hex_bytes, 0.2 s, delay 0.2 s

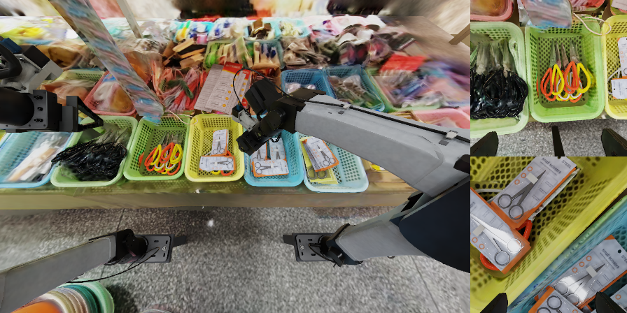R 46 430 281, -31 92 25, 70 5 71, 75. L -365 247 220, 2 88 47, 100 -2 -1, 92. Camera 575, -1 89 46, 100 1 0

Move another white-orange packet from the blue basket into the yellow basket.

6BE8097A48D77DB661306800800800800800800000
